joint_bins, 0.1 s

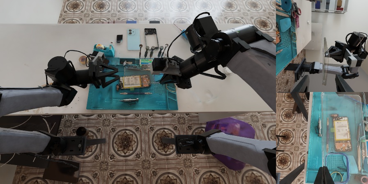R joints 19 81 73 -71 -32 -70, 227 -129 187, -3 57 -82, 100 5 -1, 2. L joints -20 93 28 64 62 -92, 270 54 171, 13 -99 -3, 7 -2 100, 46. Camera 34 -26 607, 34 -2 -94, -1 -100 1

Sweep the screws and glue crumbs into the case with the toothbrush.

128 128 128 128 128 128 0 135 121 128 111 124 130 128
